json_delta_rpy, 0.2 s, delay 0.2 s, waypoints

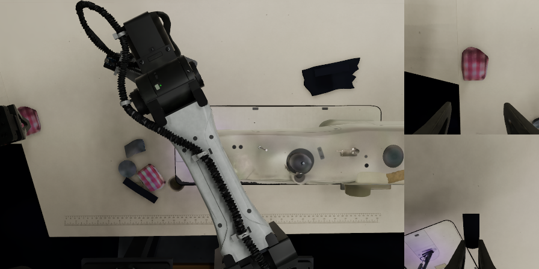R 439 55 103, 13 8 -99, 93 -35 9, 16. L 346 380 85, 0 -1 -100, 28 -96 1, 62. Camera 371 4 741, -6 -2 -100, 0 -100 2

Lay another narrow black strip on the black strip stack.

{"right": {"position": {"x": 27.4, "y": -76.5, "z": 13.2}, "rotation": {"roll": -2.6, "pitch": -2.4, "yaw": 4.4}, "grip": 0.12}, "left": {"position": {"x": 0.2, "y": 0.2, "z": -0.2}, "rotation": {"roll": 0.3, "pitch": 0.3, "yaw": -0.1}, "grip": 0.67}}
